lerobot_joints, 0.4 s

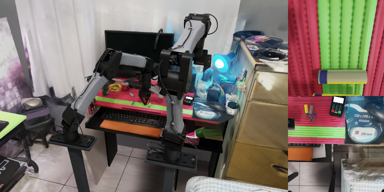R joints -13 77 98 -84 -6 -12, 276 -272 316, 46 1 -89, 1 -100 -1, 92. L joints -33 139 119 -68 0 57, 403 -25 32, 3 -1 -100, -100 0 -3, 47. Camera -626 -267 669, 84 21 -50, 24 -97 0
{"right_j1.pos": -13.2, "right_j2.pos": 76.7, "right_j3.pos": 97.8, "right_j4.pos": -84.1, "right_j5.pos": -5.9, "right_j6.pos": -11.7, "right_grip.pos": 100, "left_j1.pos": -32.6, "left_j2.pos": 138.8, "left_j3.pos": 118.5, "left_j4.pos": -67.5, "left_j5.pos": 0.3, "left_j6.pos": 57.3, "left_grip.pos": 51}

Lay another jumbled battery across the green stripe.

{"right_j1.pos": -13.2, "right_j2.pos": 76.7, "right_j3.pos": 97.8, "right_j4.pos": -84.1, "right_j5.pos": -5.9, "right_j6.pos": -11.7, "right_grip.pos": 100, "left_j1.pos": -32.7, "left_j2.pos": 139.8, "left_j3.pos": 117.5, "left_j4.pos": -67.2, "left_j5.pos": 0.0, "left_j6.pos": 57.2, "left_grip.pos": 39}
